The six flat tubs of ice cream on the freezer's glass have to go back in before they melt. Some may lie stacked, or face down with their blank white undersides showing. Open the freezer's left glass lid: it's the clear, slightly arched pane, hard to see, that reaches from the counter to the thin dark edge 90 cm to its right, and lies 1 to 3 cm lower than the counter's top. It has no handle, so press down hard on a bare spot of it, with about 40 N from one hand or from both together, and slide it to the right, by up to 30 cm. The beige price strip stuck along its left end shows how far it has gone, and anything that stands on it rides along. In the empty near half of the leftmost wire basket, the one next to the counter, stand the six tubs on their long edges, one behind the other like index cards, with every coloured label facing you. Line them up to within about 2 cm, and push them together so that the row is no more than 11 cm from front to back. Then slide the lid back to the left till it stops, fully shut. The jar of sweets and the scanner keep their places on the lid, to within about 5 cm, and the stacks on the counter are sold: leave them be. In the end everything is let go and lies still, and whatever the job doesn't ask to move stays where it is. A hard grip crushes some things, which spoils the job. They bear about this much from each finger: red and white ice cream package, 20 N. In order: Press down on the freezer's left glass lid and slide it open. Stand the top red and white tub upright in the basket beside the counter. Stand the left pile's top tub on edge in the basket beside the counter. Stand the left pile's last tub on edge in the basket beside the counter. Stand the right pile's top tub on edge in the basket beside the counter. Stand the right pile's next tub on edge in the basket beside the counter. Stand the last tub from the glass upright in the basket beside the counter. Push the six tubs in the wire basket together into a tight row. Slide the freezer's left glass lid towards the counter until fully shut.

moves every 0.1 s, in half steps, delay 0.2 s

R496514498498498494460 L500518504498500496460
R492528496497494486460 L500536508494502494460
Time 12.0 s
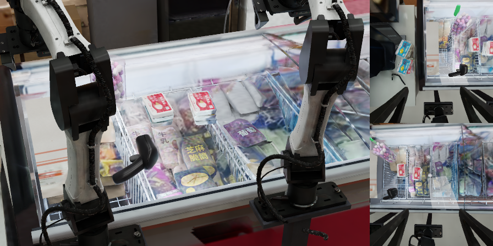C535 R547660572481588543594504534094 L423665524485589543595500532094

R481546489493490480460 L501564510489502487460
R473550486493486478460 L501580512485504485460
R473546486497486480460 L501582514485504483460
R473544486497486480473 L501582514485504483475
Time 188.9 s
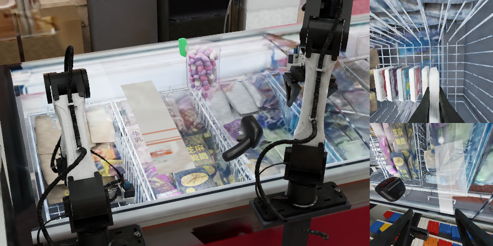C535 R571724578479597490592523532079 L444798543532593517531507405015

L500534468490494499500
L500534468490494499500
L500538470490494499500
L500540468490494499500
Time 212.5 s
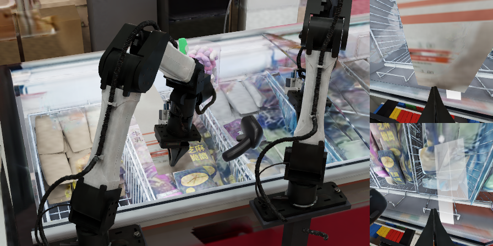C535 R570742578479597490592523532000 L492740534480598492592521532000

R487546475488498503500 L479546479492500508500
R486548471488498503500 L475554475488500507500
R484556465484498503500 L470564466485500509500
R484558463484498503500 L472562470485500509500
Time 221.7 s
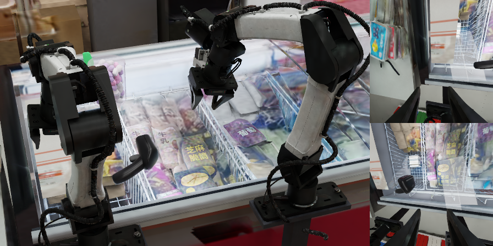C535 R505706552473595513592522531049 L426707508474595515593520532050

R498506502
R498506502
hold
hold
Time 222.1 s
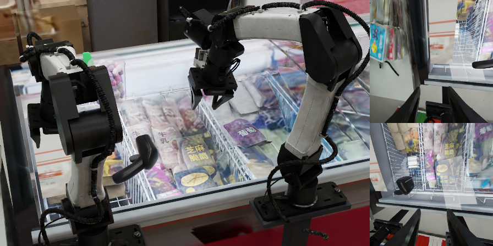C535 R505707553475596513593521530049 L426706509475595516593519531050

hold
hold
hold
hold
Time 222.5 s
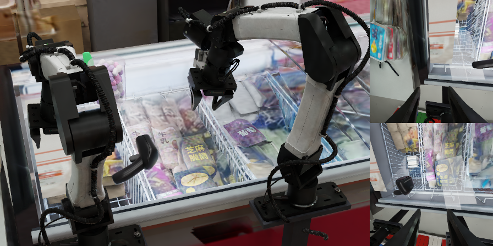C535 R505707553475596513593520529049 L426706509475595516593519531050

hold
hold
hold
hold
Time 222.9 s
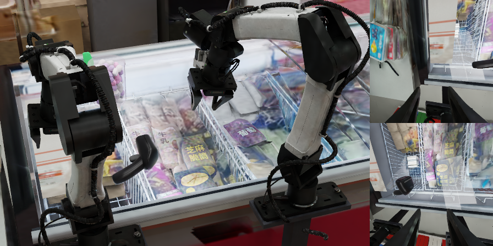C535 R505707553475596513593520530049 L426706509475595516593519531050

hold
hold
hold
hold
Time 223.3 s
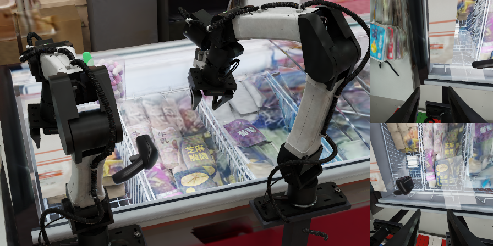C535 R505707553475596513593520530049 L426706509475595516593519531050

done
